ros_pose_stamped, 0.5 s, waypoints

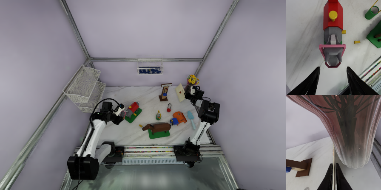R 540 -431 102, 87 21 -45, 2 -92 -38, 5. L 230 246 164, 39 -31 -86, -63 -78 0, 64. Camera -125 63 892, 63 -2 -77, -1 -100 1
right_pose: {position: {x: 0.5398, y: -0.4309, z: 0.1015}, orientation: {x: -0.846, y: 0.087, z: -0.497, w: 0.173}}
right_gripper: {position: 0.0054}
left_pose: {position: {x: 0.2300, y: 0.2462, z: 0.1644}, orientation: {x: 0.911, y: -0.320, z: 0.246, w: 0.086}}
left_gripper: {position: 0.0639}

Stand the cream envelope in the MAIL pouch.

right_pose: {position: {x: 0.5366, y: -0.4136, z: 0.1411}, orientation: {x: -0.846, y: 0.087, z: -0.498, w: 0.172}}
right_gripper: {position: 0.0000}
left_pose: {position: {x: 0.2299, y: 0.2462, z: 0.1643}, orientation: {x: 0.911, y: -0.320, z: 0.246, w: 0.086}}
left_gripper: {position: 0.0643}
